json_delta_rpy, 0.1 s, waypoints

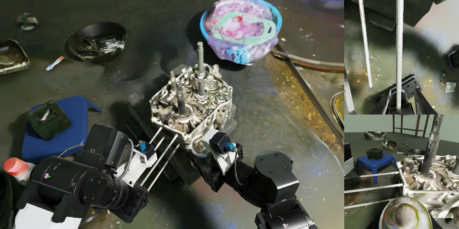R 240 -12 249, 63 76 -16, 77 -63 6, 46. L 131 123 208, 17 -23 -96, -50 -86 11, 36. Camera -15 -7 738, 58 10 -81, 6 -99 -8

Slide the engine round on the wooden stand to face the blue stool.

{"right": {"position": {"x": -0.3, "y": 4.9, "z": 4.5}, "rotation": {"roll": 0.6, "pitch": 0.3, "yaw": 0.8}, "grip": 0.02}, "left": {"position": {"x": 4.6, "y": 2.3, "z": 1.2}, "rotation": {"roll": 0.7, "pitch": -1.0, "yaw": 0.2}, "grip": 0.39}}
